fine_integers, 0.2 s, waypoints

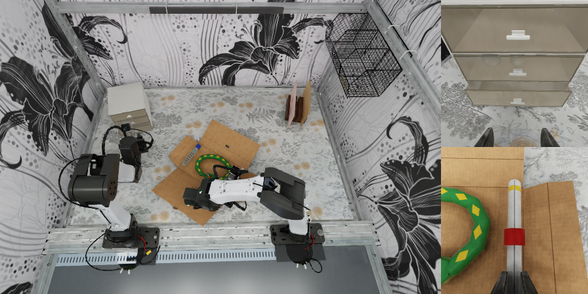R 175 -61 46, 54 -37 -75, -56 -83 1, 13. L 407 347 73, 90 23 -36, 25 -97 1, 41. Camera -151 1 936, 50 -3 -87, -3 -100 2
17451,-6056,4625,26371,-8058,9844,1303,40706,34721,7311,-24656,-3194,-16852,4114

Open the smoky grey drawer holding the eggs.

17700,-6035,2987,26385,-8197,9846,0,44880,35723,7429,-24910,-2975,-16613,4030
